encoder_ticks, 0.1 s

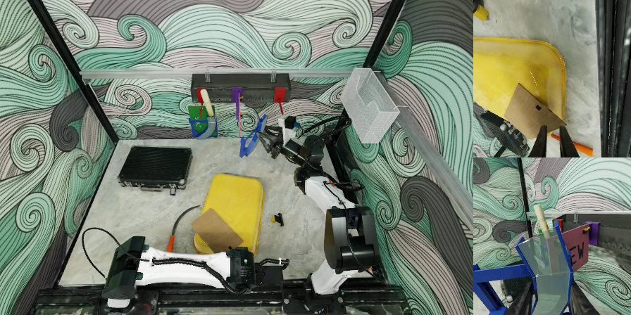R joints 4 94 63 44 -47 11, 457 -150 351, 61 78 14, 79 -61 -6, 34. L joints -88 112 96 -75 -30 13, 92 -57 130, 48 4 -88, -85 24 -46, 11. Camera -126 -55 908, 64 0 -77, -1 -100 0
2088,3119,2760,2544,1508,2178,34,1042,3327,3137,1196,1710,2200,11

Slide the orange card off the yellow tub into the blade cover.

2088,3119,2760,2544,1508,2178,0,952,3365,3089,1100,1530,1927,23
